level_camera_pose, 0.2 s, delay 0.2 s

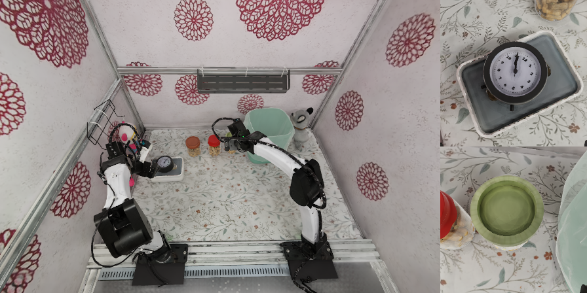R 88 719 612, -10 75 65, 99 0 16, 93. L -326 715 469, 22 77 60, 93 1 -36, 93. Camera 901, 0 78 63, 100 -1 0
R522680403490575565599500516093 L419679367522577560593501464093

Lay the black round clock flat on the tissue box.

done
